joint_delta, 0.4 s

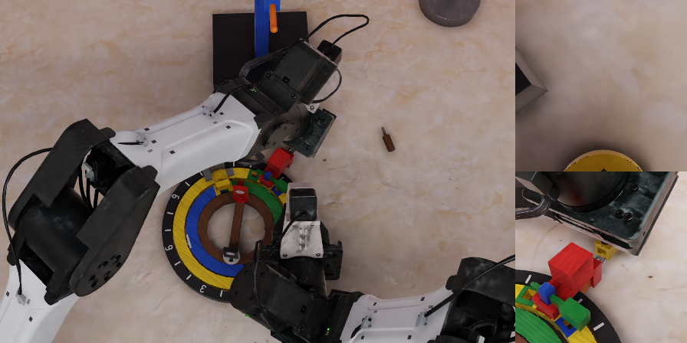R joints 67 105 33 27 57 40, 261 -54 57, 92 2 -39, 2 -100 1, 25. L joints -43 135 99 -22 -1 -8, 420 -76 17, 41 -34 -85, -57 -82 5, 45. Camera -6 -1 845, 39 0 -92, 0 -100 0

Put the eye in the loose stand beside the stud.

R500500500500500500501 L496497497500503503489
